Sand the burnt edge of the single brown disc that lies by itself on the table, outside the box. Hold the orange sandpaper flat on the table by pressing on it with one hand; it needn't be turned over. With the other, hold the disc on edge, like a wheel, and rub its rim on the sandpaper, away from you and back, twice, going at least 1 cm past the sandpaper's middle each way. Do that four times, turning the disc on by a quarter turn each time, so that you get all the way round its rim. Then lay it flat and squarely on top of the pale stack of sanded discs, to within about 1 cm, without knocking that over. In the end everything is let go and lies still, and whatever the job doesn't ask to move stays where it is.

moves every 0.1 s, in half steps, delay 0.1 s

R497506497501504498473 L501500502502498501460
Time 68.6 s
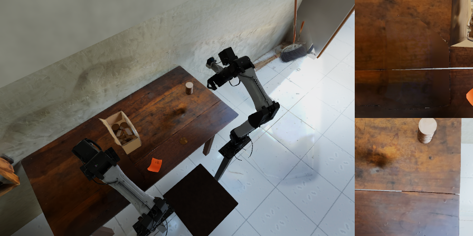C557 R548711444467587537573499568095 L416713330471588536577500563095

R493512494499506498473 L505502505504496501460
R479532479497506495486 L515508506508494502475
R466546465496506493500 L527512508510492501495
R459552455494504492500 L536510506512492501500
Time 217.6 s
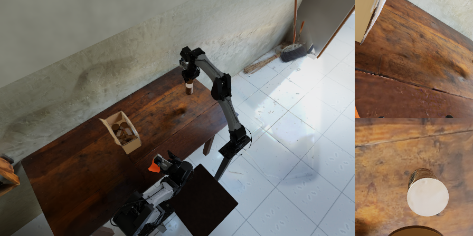C557 R517753487490598515584501554048 L482758360462531587568446549050

R516524496491500493500
R516524496491500493500
R516524496491502493500
R516522496491502493500
R512516495493500494500
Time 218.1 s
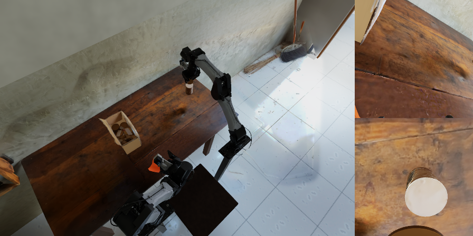C557 R518754487491599513584501554048 L482758360462531587568446549050

R507508496
hold
R498496499
R498496501
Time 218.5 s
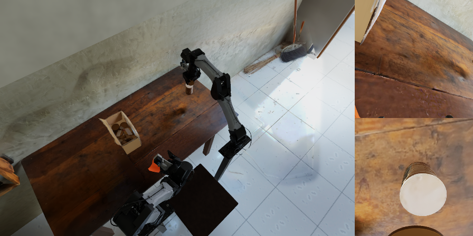C557 R519756486493599510584500554048 L482758360462531587568446549050

R498496501
R498496501
hold
hold
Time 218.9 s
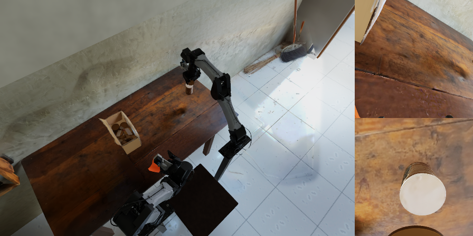C557 R519756486493599511584500554048 L482758360462531587568446549050

hold
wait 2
R501506496496500499500
R505510495493500496500
R499520512495500496500
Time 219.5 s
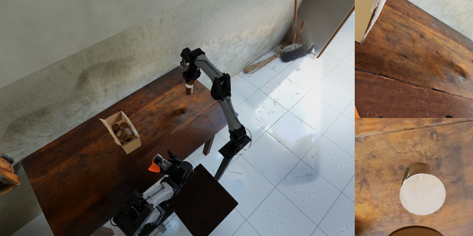C557 R519756486493599511584500554048 L482758360462531587568446549050

R494528529496500499500
R497524526
R506530516
R513532504491500495500
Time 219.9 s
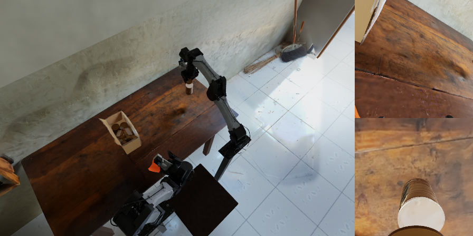C557 R517759491492599512584500555048 L482758360462531587568446549050

R510524501493500496500
R502522509496500499500
R497520512500502500500
R497512512
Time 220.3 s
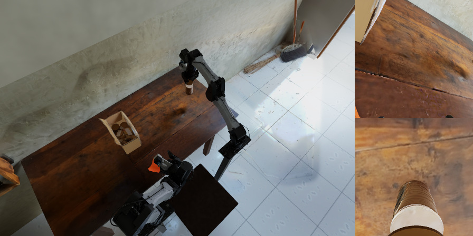C557 R517763492494599510584500555048 L482758360462531587568446549050

R499512510
R499514510
R499514510
R503514505
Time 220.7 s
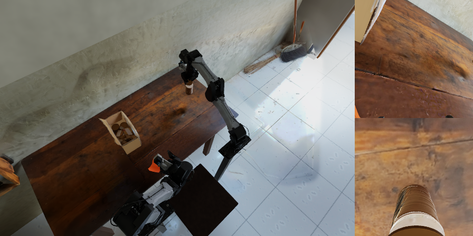C557 R517764493494599510584500555048 L482758360462531587568446549050

R506510500498502499500
R507508496496502499500
R507508496
R507506498
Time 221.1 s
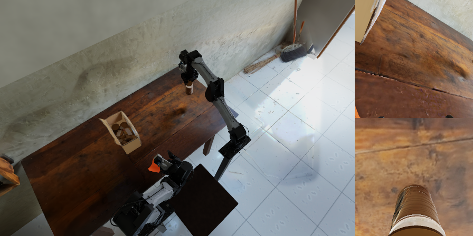C557 R517766492495600508584500555048 L482758360462531587568446549050

R503496503
R501490504
R501490504
R501488504
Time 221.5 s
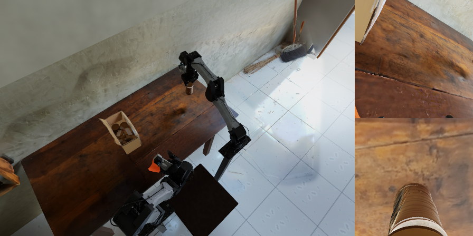C557 R518768492496600507584499555048 L482758360462531587568446549050

R501488504
R499490502
R499490502
R499490502
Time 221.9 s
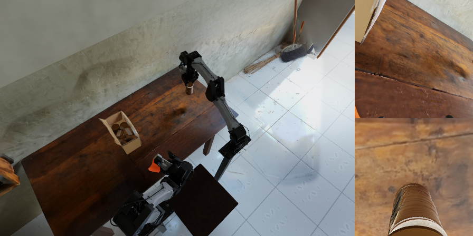C557 R518767492496600507584499555048 L482758360462531587568446549050

R499490502
R498492501
R498492499
R498492499
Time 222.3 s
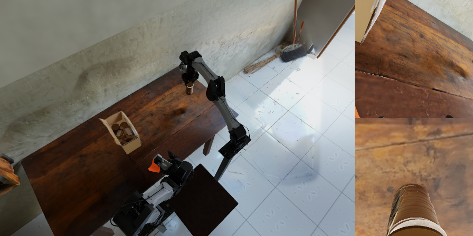C557 R518767493496600508584499554048 L482758360462531587568446549050

R498494499
R498494499
R498494499
R501502496
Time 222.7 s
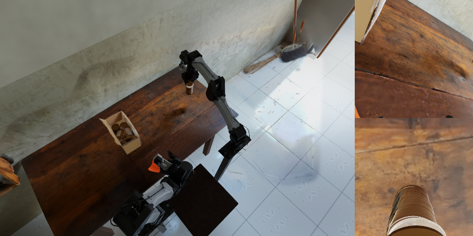C557 R518765493495599509584499554048 L482758360462531587568446549050

R502510492
R502512492
R502512494
R501512496
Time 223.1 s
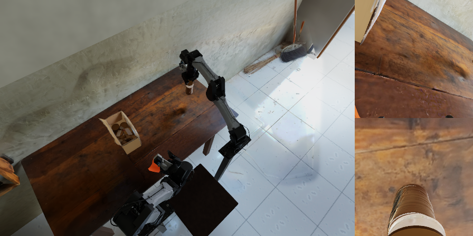C557 R518765493495599509584499554048 L482758360462531587568446549050

hold
R497498503
R497498503
R501496498
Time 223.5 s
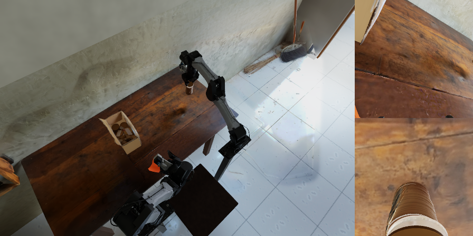C557 R518767492496600507584500554048 L482758360462531587568446549050

R504494493498500499500
R498488499502500501500
R493486509
R496492505
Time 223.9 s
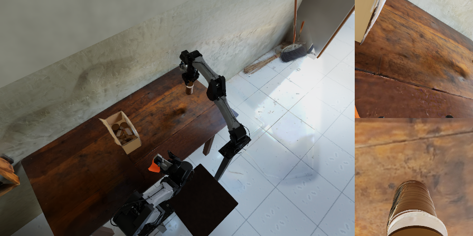C557 R518764493494599509584500554048 L482758360462531587568446549050

R503512497495500496500
R508532486488500492500
R508536486488500492500
R505534491490500493500
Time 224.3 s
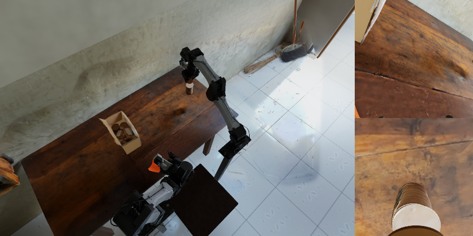C557 R518760493492599513584500554048 L482758360462531587568446549050

R504532495491500493500
R504532495491500493500
R503532497491500493500
R504528495493500496500
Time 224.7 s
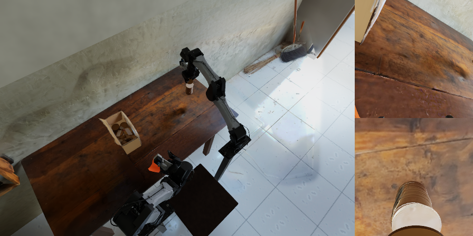C557 R518761493493599511584500554048 L482758360462531587568446549050

R504516495495500496500
R504502495
R504496495
R504496493
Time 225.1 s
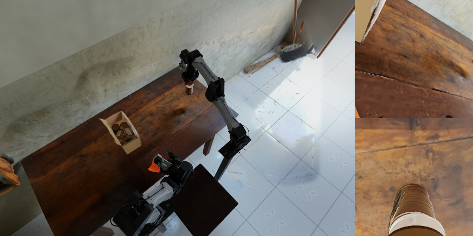C557 R518764493494599510584500554048 L482758360462531587568446549050

R504498493
R504498493
R506498493
R504498493
R504500493
R504498493
R506498493
R506502493
R504502493
R504504493495500496500
R504506493495500496500
R504508493495500496500
R506510493495500496500
R506510493495500496500
R506510493495500496500
R504510493495500496500
R504510493495500496500
R504510493495500496500
R504508493495500496500
R504508493495500496500
R504506493
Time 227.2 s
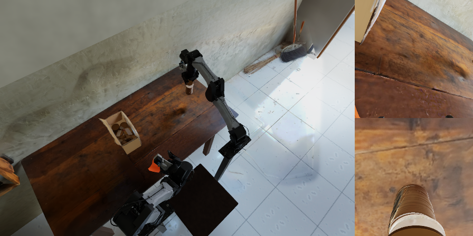C557 R518765493494599509584500554048 L482758360462531587568446549050

R504502493
R504500493
R504500493
R506500493
R506500493
R504500493
R504500493
R504500493
R504500493
R504500493497500497532
